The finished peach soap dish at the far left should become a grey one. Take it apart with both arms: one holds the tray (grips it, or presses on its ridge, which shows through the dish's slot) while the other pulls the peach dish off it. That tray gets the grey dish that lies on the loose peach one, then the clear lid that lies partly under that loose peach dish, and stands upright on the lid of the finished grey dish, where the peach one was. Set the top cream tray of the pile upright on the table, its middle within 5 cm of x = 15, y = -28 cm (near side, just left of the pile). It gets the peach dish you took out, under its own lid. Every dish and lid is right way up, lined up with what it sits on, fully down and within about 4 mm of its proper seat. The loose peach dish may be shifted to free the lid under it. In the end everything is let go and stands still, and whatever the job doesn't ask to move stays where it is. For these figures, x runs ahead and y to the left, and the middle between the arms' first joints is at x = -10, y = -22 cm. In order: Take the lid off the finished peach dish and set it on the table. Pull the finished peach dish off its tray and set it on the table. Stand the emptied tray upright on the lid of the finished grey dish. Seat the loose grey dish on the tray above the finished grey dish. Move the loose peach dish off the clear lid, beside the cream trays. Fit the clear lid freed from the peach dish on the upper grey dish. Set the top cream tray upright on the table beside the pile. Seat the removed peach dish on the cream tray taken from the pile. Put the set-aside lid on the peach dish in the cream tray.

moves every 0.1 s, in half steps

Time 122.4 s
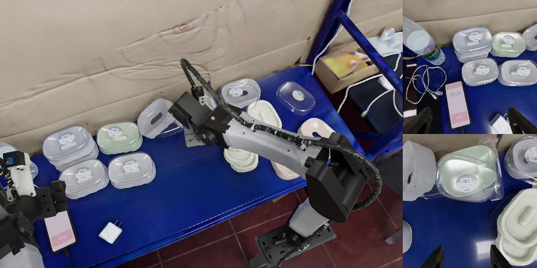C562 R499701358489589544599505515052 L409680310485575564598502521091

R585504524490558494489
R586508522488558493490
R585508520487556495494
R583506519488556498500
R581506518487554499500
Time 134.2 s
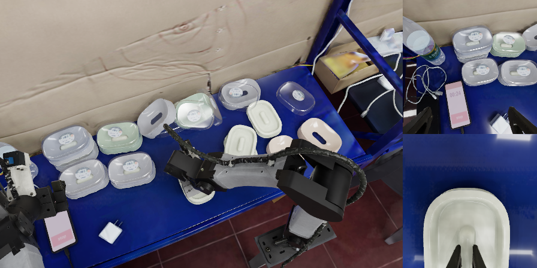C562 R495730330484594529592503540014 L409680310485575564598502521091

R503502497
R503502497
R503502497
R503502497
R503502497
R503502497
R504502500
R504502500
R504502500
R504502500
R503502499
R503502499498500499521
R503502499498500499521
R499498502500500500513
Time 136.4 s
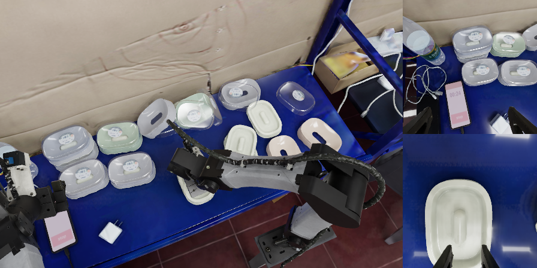C562 R498723328486595527592502540034 L409680310485575564598502521091

R573386532501498503540
R587418542501494503539
R583442540502486505520
R570464535502482505510
R570478529502478505500
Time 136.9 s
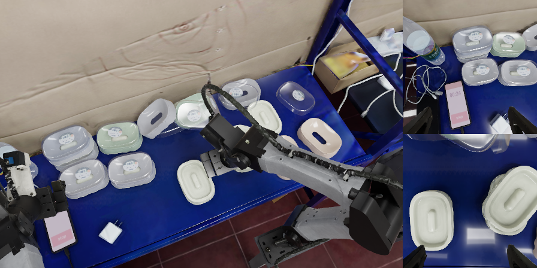C562 R515707338482594528592506538092 L409680310485575564598502521091

R569482527504476506500
R568482528506476507500
R568480530508474507500
R568480530508474507500
R569482527510474506500
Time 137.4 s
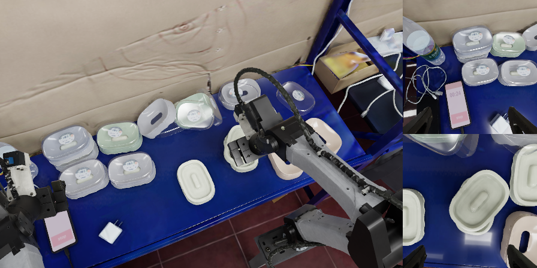C562 R532705346479593529590507543092 L409680310485575564598502521091

R569484522510474506500
R569486516512472507500
R567488515512474507500
R567490509513474505500
R566490506515474506500
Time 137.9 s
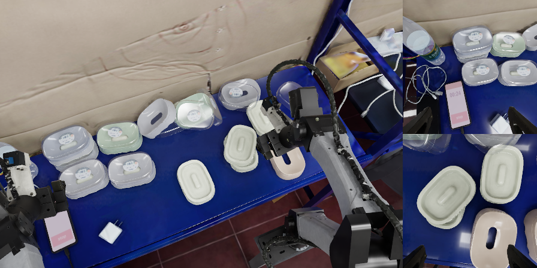C562 R550704350475592531588508548092 L409680310485575564598502521091

R567492504515476506500
R568496501514478503500
R569498499514478503500
R569500499512478502500
R540496501511480504500
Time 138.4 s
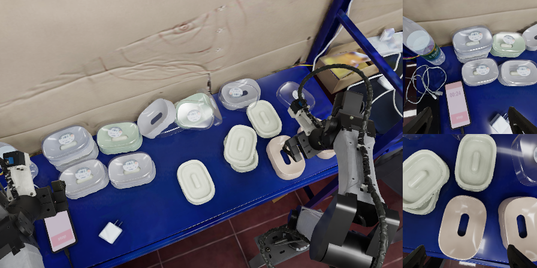C562 R567706350473590533586507550092 L409680310485575564598502521091

R540490502512480502500
R551484507515480501500
R574484509515484501500
R550484509515486501500
R547486507515484501500
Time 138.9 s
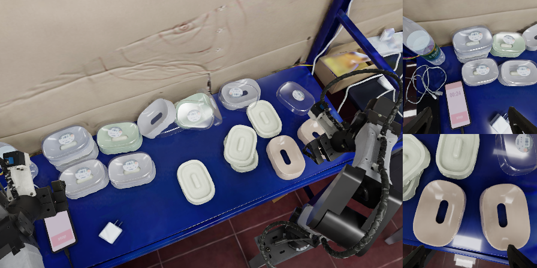C562 R581708349472590534584506554092 L409680310485575564598502521091

R552486505514484503500
R573486506512486502500
R581490507513486501500
R574490507515484501500
R566492506515484501500
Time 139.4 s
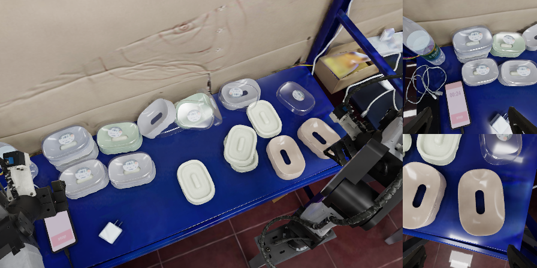C562 R597709349470589535582505557092 L409680310485575564598502521091

R548490508515486501500
R526502506512488502500
R510510506509492504500
R504516506509494504500
R506516507509496504500
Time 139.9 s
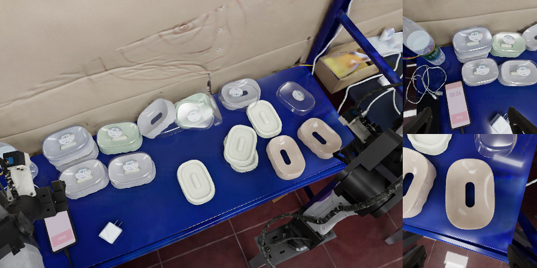C562 R603712349468588536579504561092 L409680310485575564598502521091

R505516504509498504500
R503516503507498505500
R500514504507498505500
R500514504507498505500
R499514504507500505500
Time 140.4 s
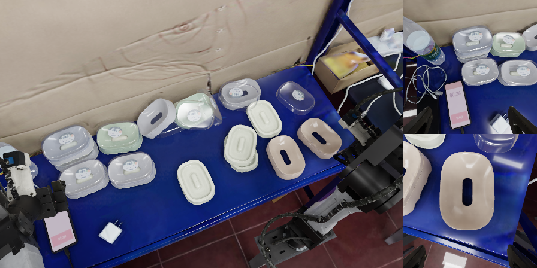C562 R605716350468588536578503562092 L409680310485575564598502521091

R499510502507500505500
R497504503507500505500
R497498503507500505500
R497498503505500504500
R497498503505500504500
R497498503505500504500
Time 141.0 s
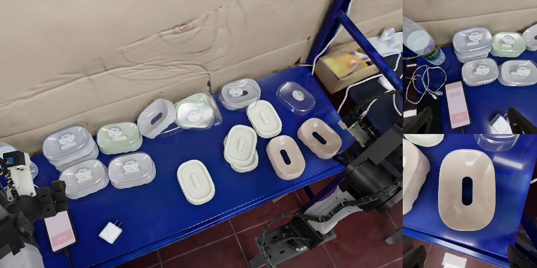C562 R605717350467587537578503563092 L409680310485575564598502521091

R497498503505500504500
hold
hold
hold
hold
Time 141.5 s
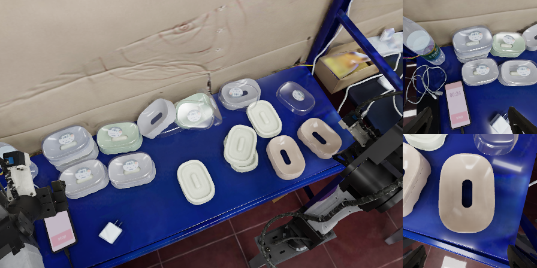C562 R605717350466586538578503563092 L409680310485575564598502521091

hold
hold
R494514504
R488528510
R483540515
R486538520
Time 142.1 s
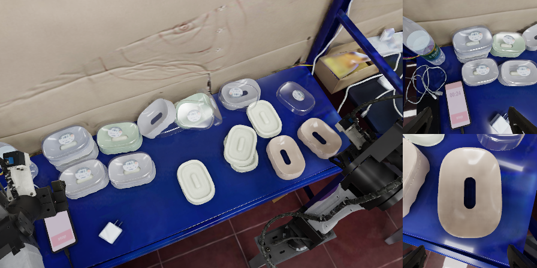C562 R603721350465586538578504563092 L409680310485575564598502521091

R491532524503500497500
R496520522
R497516520
R495512518
R492514516
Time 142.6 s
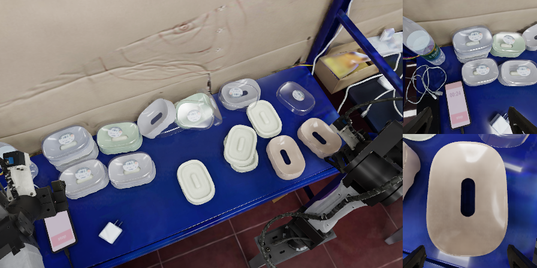C562 R602727353466586539578502563092 L409680310485575564598502521091

R491514514
R489514513
R489514513
R491508512
R494504510
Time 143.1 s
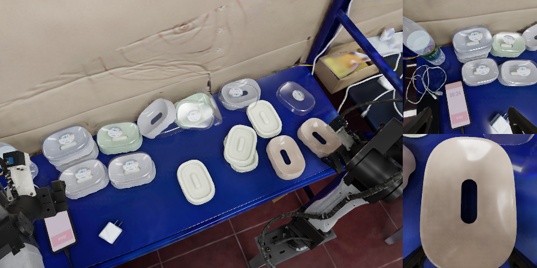C562 R601730354466586539578502563092 L409680310485575564598502521091

R496498509
R495498507
R493498506
R493498506
R494498504
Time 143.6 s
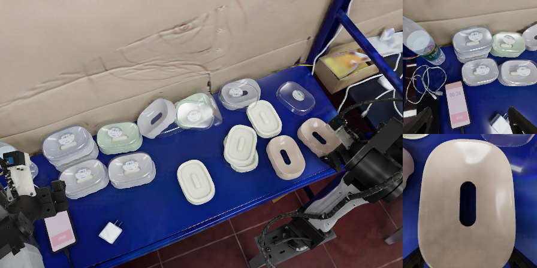C562 R601730354466586539578502563092 L409680310485575564598502521091

hold
hold
hold
hold
R500498500500500500494
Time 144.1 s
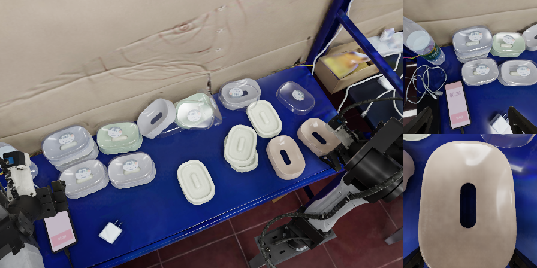C562 R600730355466586539578502563091 L409680310485575564598502521091

R500498500500500500494
R500498500500500500489
R500498500500500500489
R500498500500500500489
R500498500500500500489
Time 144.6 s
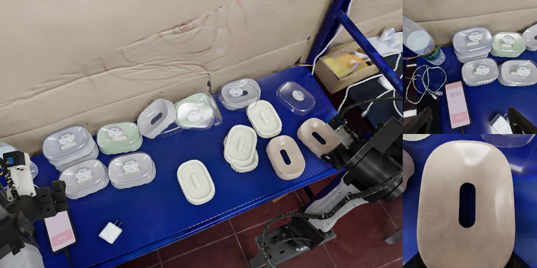C562 R600730355466586539578502562080 L409680310485575564598502521091

R500498500500500500494
R502498501500500500494
R500498500500500500494
R500498500500500500504
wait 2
R502484501
R503468503501500496500
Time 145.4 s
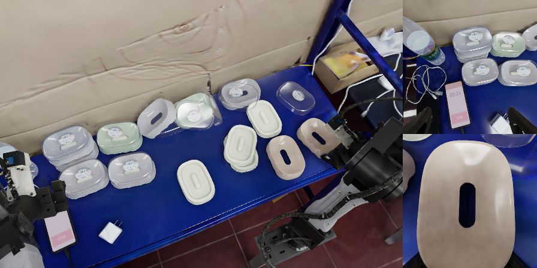C562 R600730355466586539578503562080 L409680310485575564598502521091

R497436497500500500500
R491408490497500501500
R481382493500502500500
R469372492501502498500
R440408488500504500500
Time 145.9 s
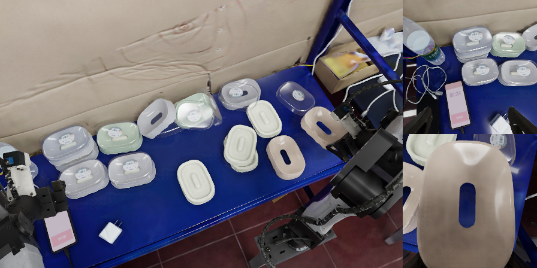C562 R598711355468585541578499563080 L409680310485575564598502521091

R420446484497508501500
R409480480497512503500
R438500483494512504500
R450504485494514500500
R451504488495516496500
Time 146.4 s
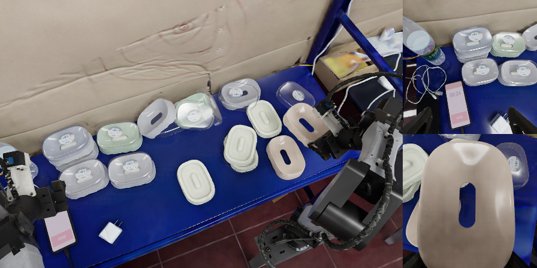C562 R581705352466585541579502561080 L409680310485575564598502521091

R432504482494516493500
R457498490497516492500
R462498494499520491500
R457502494497524490500
R440504490498522489500
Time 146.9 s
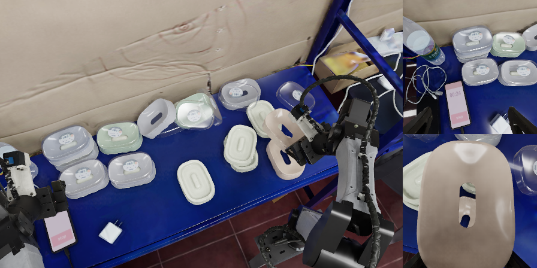C562 R564705348469587539581503559080 L409680310485575564598502521091

R440496494502526488500
R445496498507530488500
R447496499508534490500
R449496500512534492500
R450494502513536494500
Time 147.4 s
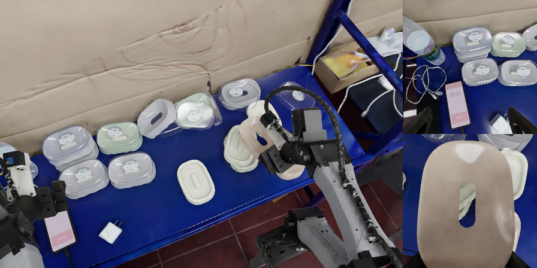C562 R548705342473588539582500557080 L409680310485575564598502521091

R449492504516534498500
R449492504517534500500
R447492503518532503500
R445492503519532505500
R444492502519530507500
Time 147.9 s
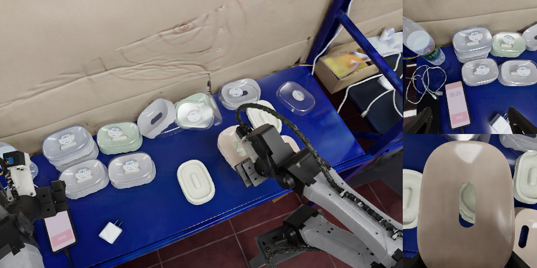C562 R531706334475588541584499554080 L409680310485575564598502521091

R440494500516530508500
R438496500516528508500
R455492511516526508500
R449484510517526513500
R438480506518524515500
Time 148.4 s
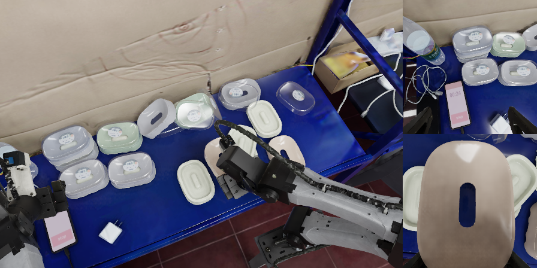C562 R521710326479589540587499549080 L409680310485575564598502521091

R419480494518518515500
R433476506517518517500
R433476508516520519500
R426480504514520518500
R413488492513516518500
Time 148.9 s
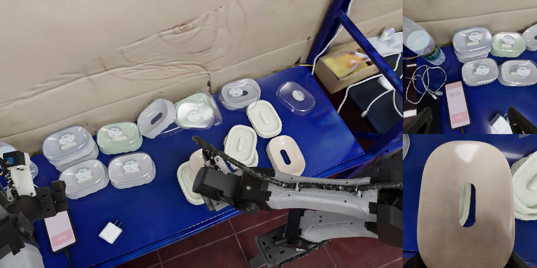C562 R511712320479590539588500547080 L409680310485575564598502521091

R425486499514514518500
R444496511516516519500
R454504519517514517500
R460512521516512515500
R470518523515510510500
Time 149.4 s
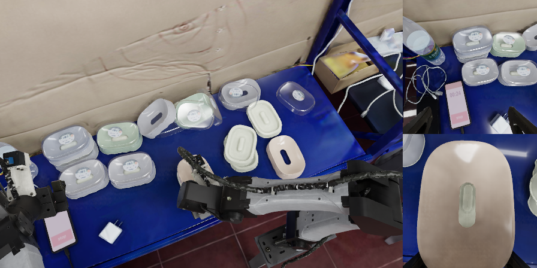C562 R501716316477589539589503545080 L409680310485575564598502521091

R482516523516508508500
R489514524516508508500
R491510524517506506500
R490508526517506506500
R490508526515506506500
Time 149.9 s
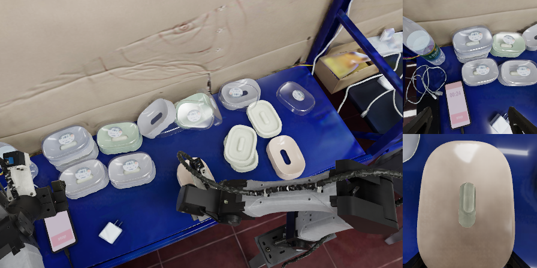C562 R501721316477589539590504543080 L409680310485575564598502521091

R491510524515506506500
R491506524515506506500
R493502525515506506500
R493496525515506506500
R493494525516506504500
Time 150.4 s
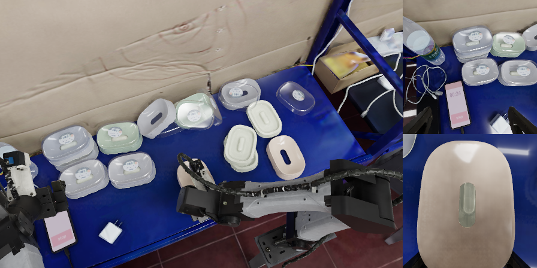C562 R501723316477589539590504543080 L409680310485575564598502521091

R493492523516506504500
R493492523516506504500
R494492521514504503500
R498494516512502502500
R500498511506502500500
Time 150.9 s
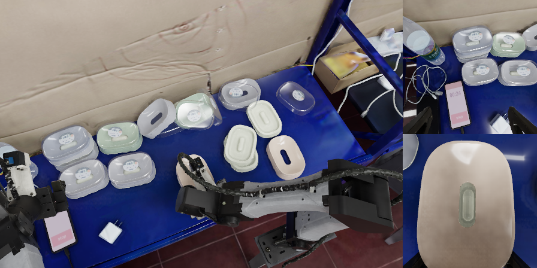C562 R500722319476586545591504542080 L409680310485575564598502521091

R502500505
hold
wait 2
R498504499
R498508499501500496500
R498514499
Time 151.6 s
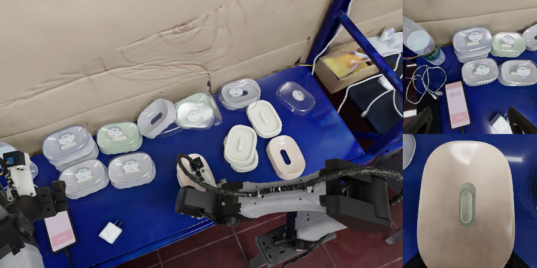C562 R500723319477586546591502541080 L409680310485575564598502521091

R496516499
R494510498
R497512497
R499516497
R501514498
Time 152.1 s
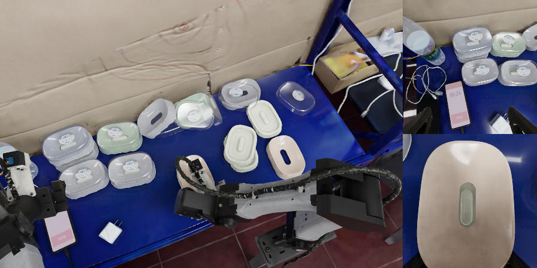C562 R499726319478586547591501541080 L409680310485575564598502521091

R499514497
R497512497
R499514497
R499514497
R499508497
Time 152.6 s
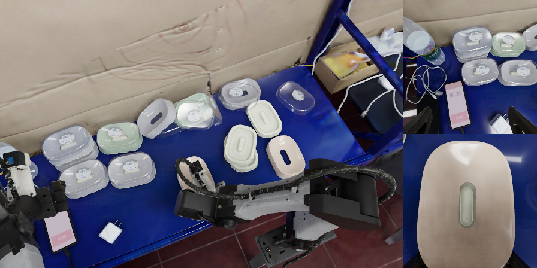C562 R500728319478586547591501541080 L409680310485575564598502521091

R499504497
hold
R501502496
R501502496
hold
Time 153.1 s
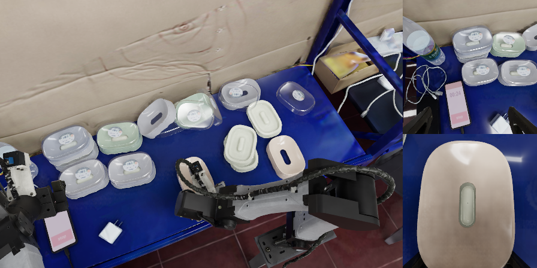C562 R499729319478586546591501542080 L409680310485575564598502521091

hold
hold
hold
R500500500500500500514
R500500500500500500514
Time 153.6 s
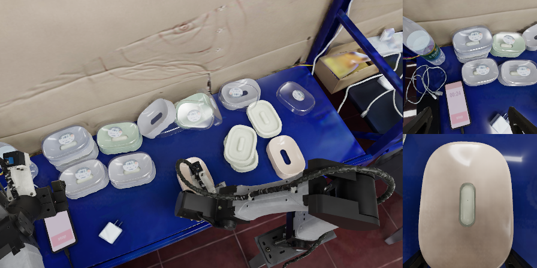C562 R499729319478586547591501541088 L409680310485575564598502521091

R500500500500500500509
hold
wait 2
R501478496
R501454492499500502500
R515428489499500497500
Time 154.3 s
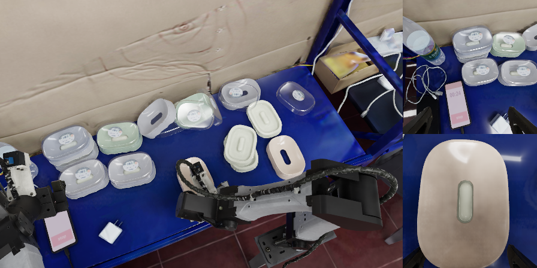C562 R500727318479586546591500542092 L409680310485575564598502521091

R524408488500500496500
R545400505498502495500
R569404520495502492500
R579422539493498495500
R574438548491490501500
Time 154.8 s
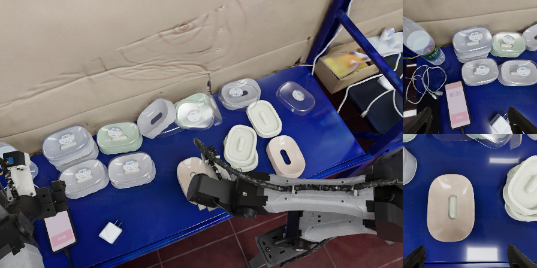C562 R507709322477585548592504538092 L409680310485575564598502521091

R554460533489482500500
R545480532491474501500
R542492535493470502500
R540496541494468504500
R532490544499466508500
